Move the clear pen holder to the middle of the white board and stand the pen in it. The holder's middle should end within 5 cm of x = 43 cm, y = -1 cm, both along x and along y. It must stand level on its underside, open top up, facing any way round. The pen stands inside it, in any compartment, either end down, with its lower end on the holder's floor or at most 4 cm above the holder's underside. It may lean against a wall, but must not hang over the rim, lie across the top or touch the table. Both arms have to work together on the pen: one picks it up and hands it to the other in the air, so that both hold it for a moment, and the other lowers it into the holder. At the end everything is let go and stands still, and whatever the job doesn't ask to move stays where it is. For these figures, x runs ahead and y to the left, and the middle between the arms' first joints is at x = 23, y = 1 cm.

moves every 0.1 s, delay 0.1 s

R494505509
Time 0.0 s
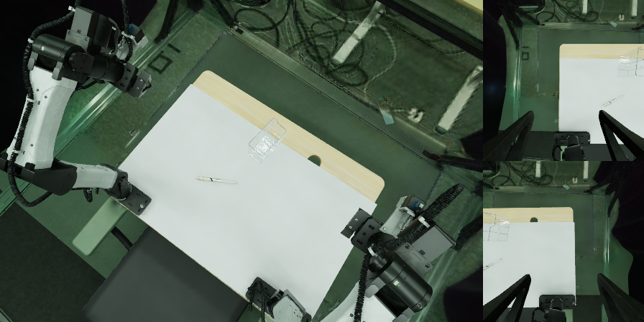C573 R577678264527588539581501442094 L432679364527589537582499443094

R488511518499501501500
R481516528
R481517532499504501500
R484517533499506500500
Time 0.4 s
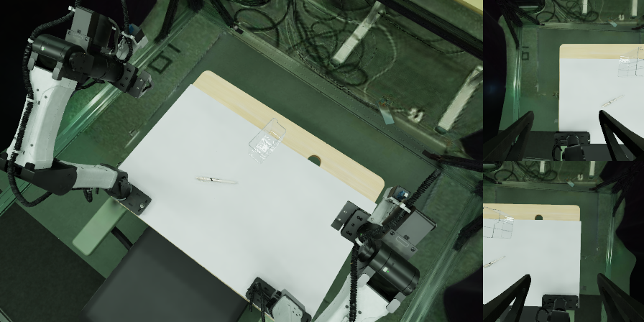C573 R571682270523589538584502445094 L432679364527589537582499443094

R486518534499508500500 L505506495500503500500
R486519534499508499500 L509511490500506500500
R486519534499508499500 L513516486500508500500
R486518533500508499500 L518516480503512498492
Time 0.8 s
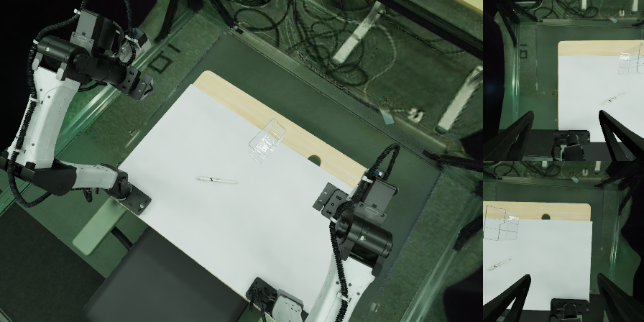C573 R563688281522591536584502445094 L433683363527590534581498441094

R487518533500508499500 L522517477504515497492
R487518532499508499500 L525519475505517497495
R492513524500507499500 L522512484505514497500
R491513524500507499500 L523514485504514496494
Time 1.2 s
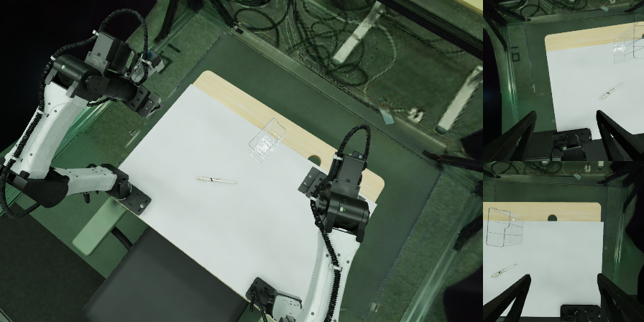C573 R557695291522592533582501443094 L439691355530591529572498430087

R490511526501506499500 L524515484504514496495
R485514532500505499500 L527521477503517496500
R489510527500505499500 L523513482503514495500
R489507528501505498500 L523513483504514495494
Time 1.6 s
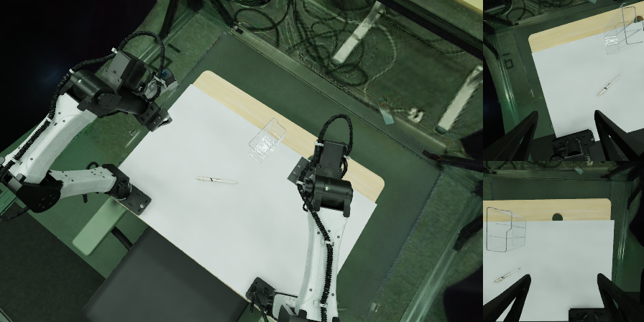C573 R551702299521593529581500441094 L445699348534591525561498421082

R489504530503506498500 L526515481504515494494
R485506535502505498500 L529521475503518495500
R489505528502505498500 L523514482503514495500
R489506528502505498500 L524512483503514495494
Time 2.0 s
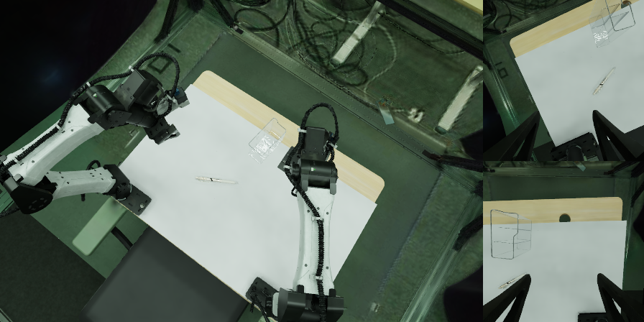C573 R546706307521594528580500440094 L451706341537591520549499413076

R488506528502505499500 L526514481503515494494
R484508534501504499500 L529520475502518494500
R487508528501504499500 L523514481502514495500
R487509527500504498500 L524513481502514494495
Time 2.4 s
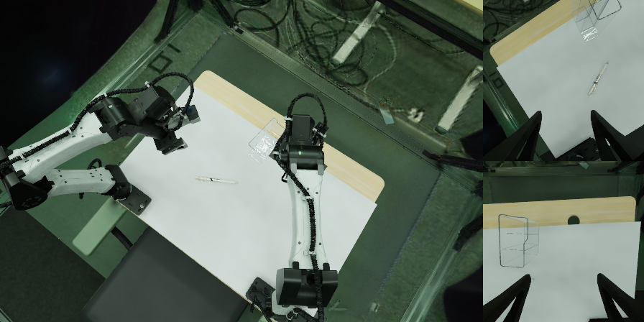C573 R541711316520594527579501439094 L457714335540591514536499407071

R487509527500504498500 L527514480502515494495
R484510532500504498500 L529522474501518495500
R487510523499504498500 L524517480500514495500
R487512521498504499500 L526518481500514495494
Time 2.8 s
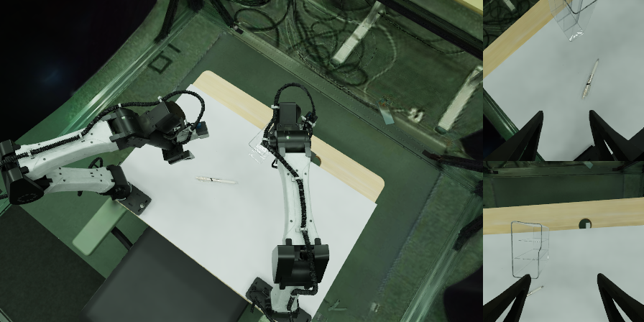C573 R536715326519594527578502438094 L463720328543590509522499403066

R486512522497504499500 L528519479500515495494
R484513525497504499500 L530523474500518495500
R486514517496503498500 L525519478500515496500
R488514509494503498500 L523514481500513495494
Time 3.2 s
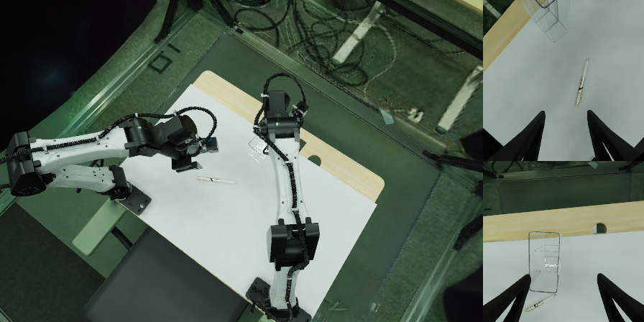C573 R530719336518594529577505437094 L469728322544590503509499400061

R491510506495503498500 L522510484500512495494
R493508507495503498500 L520511484499511495500
R493509504495503497500 L516511485499510496500
R494510501494502497500 L514509486499509497500
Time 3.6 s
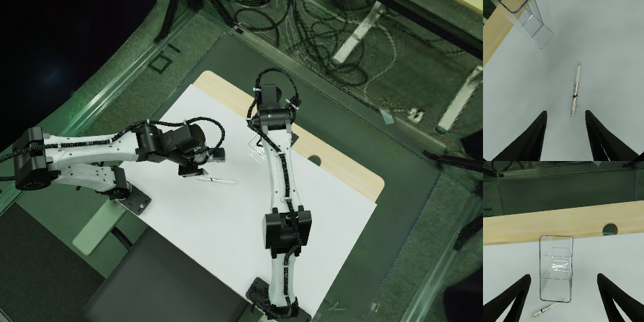C573 R527722342518594528576505436094 L474733318545589500500500400055

R495509498494502497500 L512506487499508497500
R497508497494502497500 L511506488499508497500
R498507497495502497500 L510505489498507497500
R498507497495502497500 L509506489498507498500
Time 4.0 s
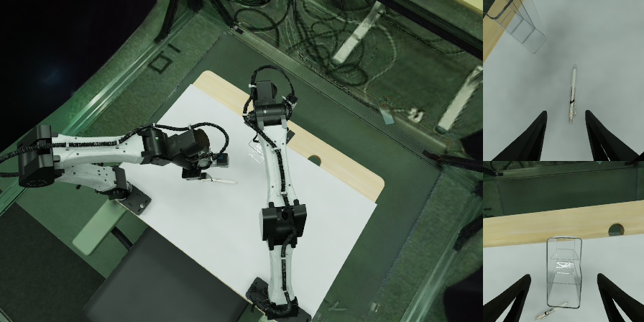C573 R525723344518595527576505435094 L477735315546589498495500400055

R497508497495502497500 L508507488498507498500
R498507496495502497500 L506505489498507498500
R499506493495501497500 L505503491498505498500
R501505491495501497500 L504502493499504498500
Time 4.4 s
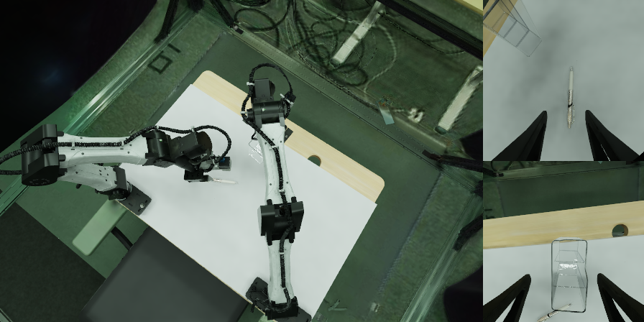C573 R524724346517595527576505435094 L478736314547588496491500400055

R501504492495501497500 L503502493499504499500
R501504492495501497500 L502502493498504499500
R501504492495501497500 L502502494498503499500
R501505492496501497500 L501501495499503499500
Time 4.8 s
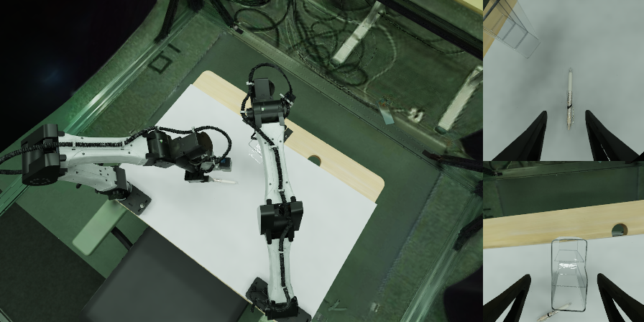C573 R524724346518595526576504435094 L479737313547588495490500400055

R501504494497501498500 L501501496
R501502497 L501500497
R502502498
R501502499
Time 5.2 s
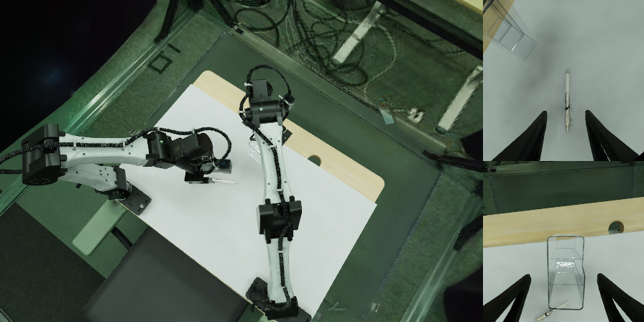C573 R524725344520595523575500434094 L479737312548588493488499401055

hold
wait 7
L499504500
L498508499
R498505497 L497516497
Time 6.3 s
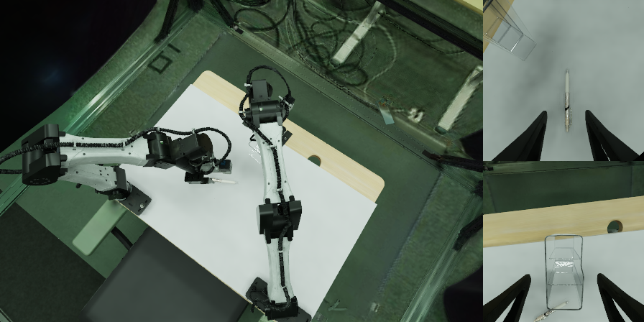C573 R524726344520595522575500434094 L479737312548588493488499401055

R496509494500501500500 L498520496
R496513496 L500522498
R496498505508501501500 L503520501
R496487512513501501500 L506516503500498497500
